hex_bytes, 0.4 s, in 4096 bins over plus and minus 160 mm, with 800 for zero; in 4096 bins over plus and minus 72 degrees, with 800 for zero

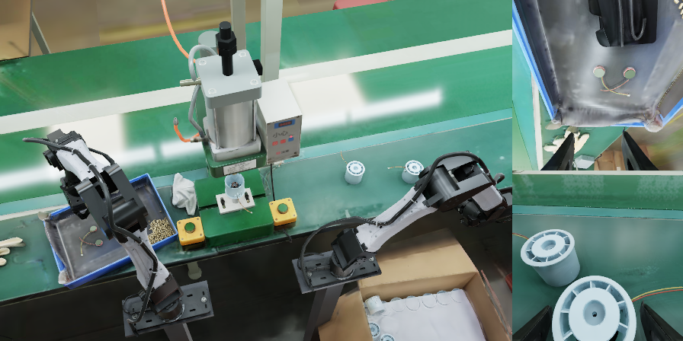R 549 1190 790, -30 42 86, 95 1 32, 82. L -470 1094 648, -20 97 -14, 53 -1 -85, 42. Camera 1215, 0 82 58, 100 0 0

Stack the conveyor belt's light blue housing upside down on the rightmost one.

8588017058047FE7F81848008008008008008008B6
